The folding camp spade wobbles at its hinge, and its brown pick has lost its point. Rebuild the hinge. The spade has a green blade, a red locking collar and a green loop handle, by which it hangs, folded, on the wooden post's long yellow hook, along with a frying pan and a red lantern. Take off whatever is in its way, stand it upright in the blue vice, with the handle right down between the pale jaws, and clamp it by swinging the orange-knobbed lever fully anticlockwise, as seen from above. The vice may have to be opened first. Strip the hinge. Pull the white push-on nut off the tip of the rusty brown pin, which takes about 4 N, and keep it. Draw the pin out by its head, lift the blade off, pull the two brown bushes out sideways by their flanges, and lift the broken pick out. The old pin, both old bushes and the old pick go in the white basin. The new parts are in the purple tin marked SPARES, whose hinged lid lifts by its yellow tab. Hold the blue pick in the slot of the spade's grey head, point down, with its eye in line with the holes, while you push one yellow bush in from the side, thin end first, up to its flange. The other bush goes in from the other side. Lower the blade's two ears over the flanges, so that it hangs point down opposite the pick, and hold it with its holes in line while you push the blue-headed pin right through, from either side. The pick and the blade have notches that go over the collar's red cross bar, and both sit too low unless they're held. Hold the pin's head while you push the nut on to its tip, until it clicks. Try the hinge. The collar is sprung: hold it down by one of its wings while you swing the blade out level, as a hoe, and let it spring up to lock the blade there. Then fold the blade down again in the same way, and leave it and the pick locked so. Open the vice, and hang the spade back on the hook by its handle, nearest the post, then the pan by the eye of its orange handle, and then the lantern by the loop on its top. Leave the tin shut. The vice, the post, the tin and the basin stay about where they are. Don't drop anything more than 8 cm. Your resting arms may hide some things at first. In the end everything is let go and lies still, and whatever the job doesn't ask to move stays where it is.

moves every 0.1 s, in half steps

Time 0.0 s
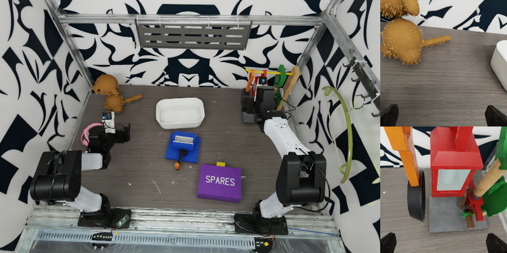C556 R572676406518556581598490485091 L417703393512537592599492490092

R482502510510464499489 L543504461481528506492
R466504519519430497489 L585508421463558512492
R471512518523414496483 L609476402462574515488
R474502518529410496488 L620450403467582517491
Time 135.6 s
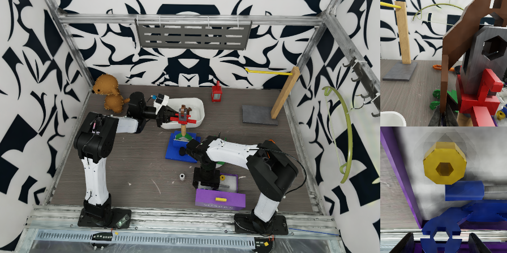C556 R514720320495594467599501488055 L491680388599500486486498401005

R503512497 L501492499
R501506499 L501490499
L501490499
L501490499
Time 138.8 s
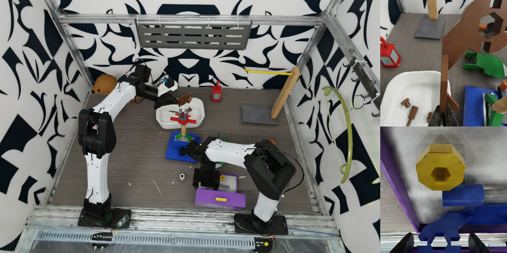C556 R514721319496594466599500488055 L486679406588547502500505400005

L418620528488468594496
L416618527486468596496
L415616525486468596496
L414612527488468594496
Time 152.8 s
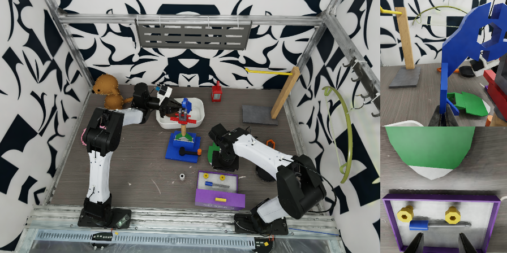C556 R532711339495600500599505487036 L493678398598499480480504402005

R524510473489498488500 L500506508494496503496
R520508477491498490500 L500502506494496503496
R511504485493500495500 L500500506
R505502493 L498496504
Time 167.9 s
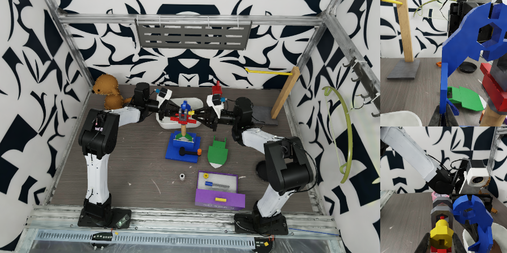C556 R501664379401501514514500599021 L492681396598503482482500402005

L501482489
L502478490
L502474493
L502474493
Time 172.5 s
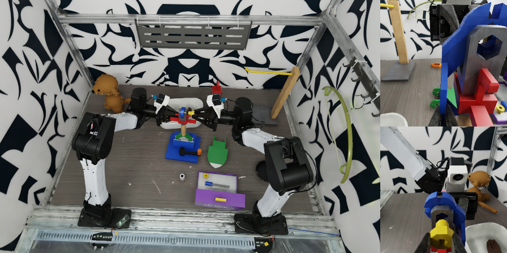C556 R501664379401501514514500599021 L491680388598503482482503402005

L506500503
L506500503
L504502502
L504506502
L504508502
L504508502
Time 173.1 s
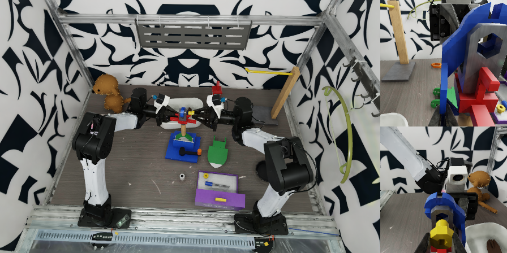C556 R501664379401501514514500599021 L491680388598503482482503402005

L504508502
L504508502
L504508502494500503496
L504508502494500503496
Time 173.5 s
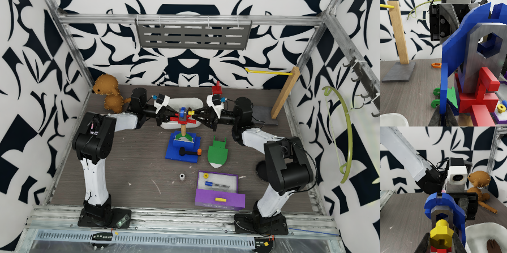C556 R501664379401501514514500599021 L491680388598503482482504402005

L504508502494500503496
L504506502
L504506502
L503506503
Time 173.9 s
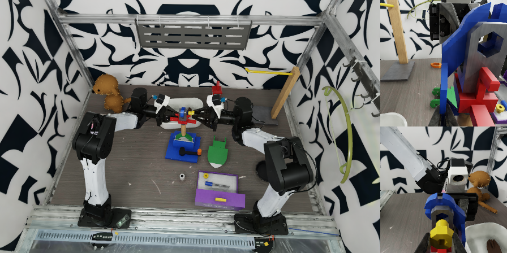C556 R501664379401501514514500599021 L491680388598503482481503402005

L503506503
L503506503
L501504501
L501504501
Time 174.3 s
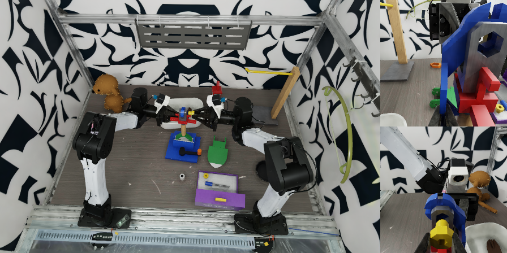C556 R501664379401501514514500599021 L491680388598503481481503402005

L501504501
L501504501
hold
hold
L501504501
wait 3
L499500501
L496496504
L496496504
L497494506
L497498506
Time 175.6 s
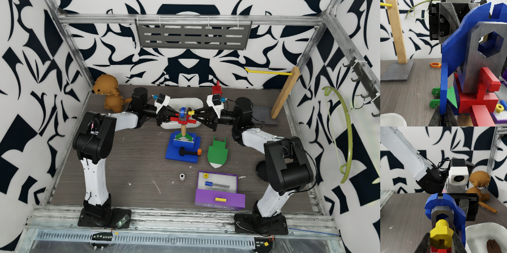C556 R501664379401501514514500599021 L491680388598503481481503402005

L497500506
L497504506
L497508506
L497508506
L497508506
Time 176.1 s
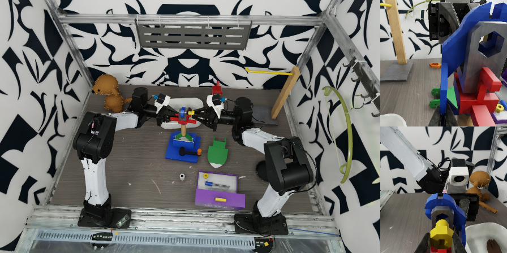C556 R501664379401501514514500599021 L491680388598503480480503402005

L497508506
L496508504
L496508504
L496508504
L496508504
L496508504
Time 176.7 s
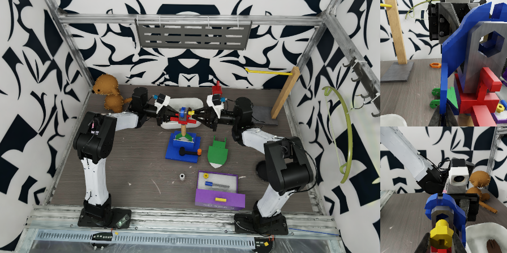C556 R501664379401501514514500599021 L491680388598503480480503402005

L496508504
L496508504
L496508504
L496508504
L496508504
L498504504
L501500504
L501494504
L504490504
L504490504
L503490506
L503490506
L503490506
L503490506
L503490506
L503490506
L503490506
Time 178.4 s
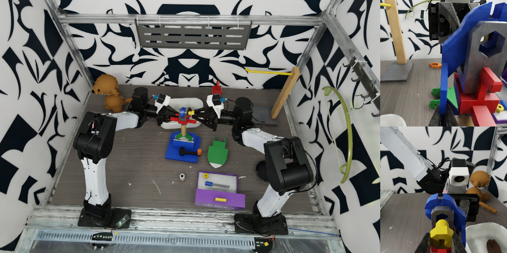C556 R501664379401501514514500599021 L491680388598503480480503402005

L503490506
L503490506
L503490506
L503490506
L503490506
L500490506500496500508
L500490506
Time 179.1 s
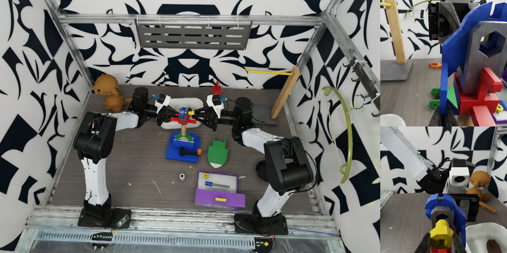C556 R501664379401501514514500599021 L491680388598503480480501402005

L500492506497494500500
L496492501
L494494500
L491496487507504496500
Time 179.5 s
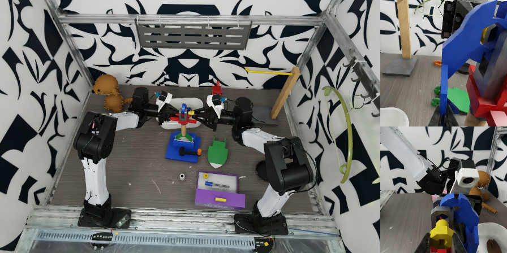C556 R501664379401501514514500599021 L492681390599504486487494401005

L490494480510508493500
L490494480513510494500
L491492478515510492500
L491492478516512494500
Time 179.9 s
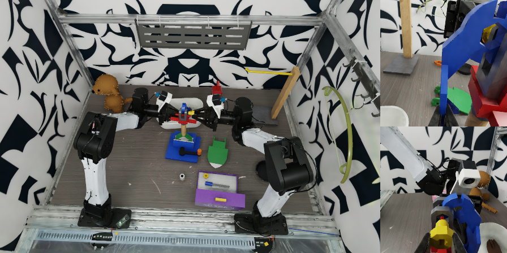C556 R501664379401501514514500599021 L492681391599504488488492401005

L490492477516512494500
L490492477514512495500
L491492478512512495500
L491488481512512495500
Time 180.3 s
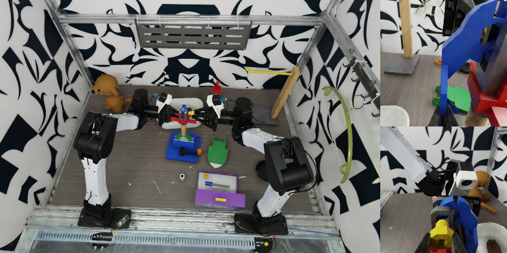C556 R501664379401501514514500599021 L492682390599504488488495401005

L492486483509510495500
L492488483507510496500
L495490483504510496500
L497492481503510497500
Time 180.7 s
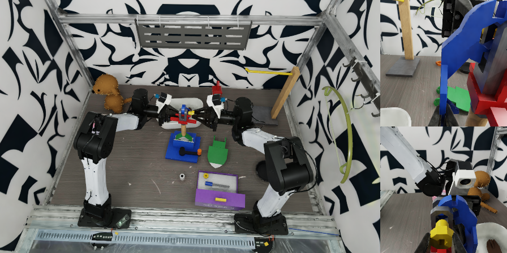C556 R501664379401501514514500599021 L492681390599504488488497401005

L497490481503510497500
L496494487501506499500
L497496494
L500498506
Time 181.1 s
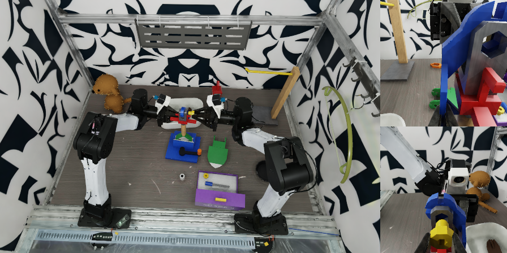C556 R501664379401501514514500599021 L491680387598502482482501402005

L500500506494498503500
L500500506494498503500
L500500506494498503500
L501498504494498503500
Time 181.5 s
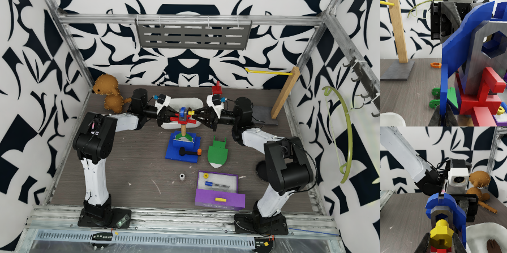C556 R501664379401501514514500599021 L491680387598503482482501402005

L501498504
L501498504
L501498504
L501498504
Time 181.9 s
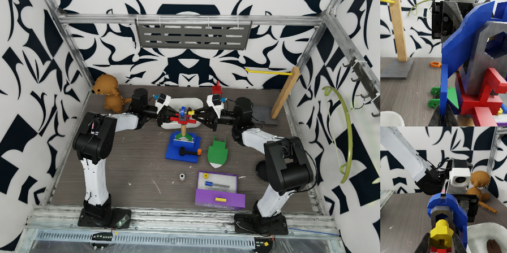C556 R501664379401501514514500599021 L491680388598503482482498402005

hold
L500500503
L499502501501498499500
L497504500
L499508499
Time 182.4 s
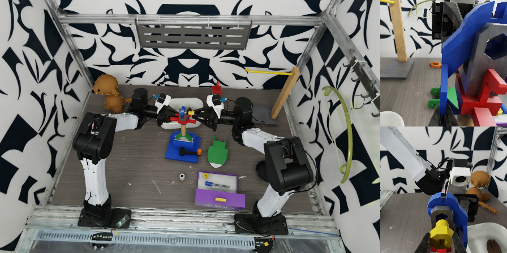C556 R501664379401501514514500599021 L491680388598503482482498402005

L499510499
L499510499
L499510499
L499510499
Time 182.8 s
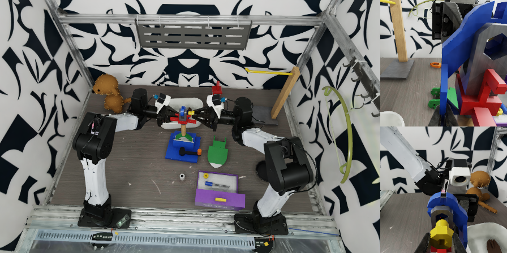C556 R501664379401501514514500599021 L491680388598503483483499401005

L499510499
L499510499
L499510499
L499510499
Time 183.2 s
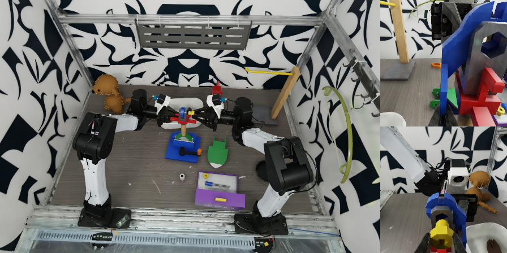C556 R501664379401501514514500599021 L491680387599502483483501401005

L499508499
L500508500
L500508500
L500508500
L500508500
L500508500
L500508500
L500508500
L500506500
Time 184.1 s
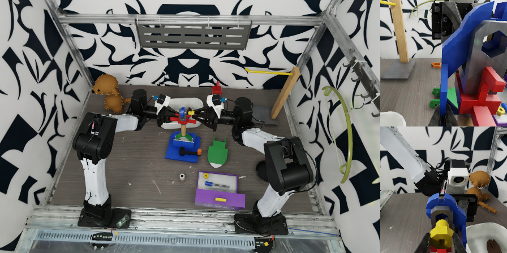C556 R501664379401501514514500599021 L491680387599503484484500401005

L500506500
L500506500
L500506500
L500504500
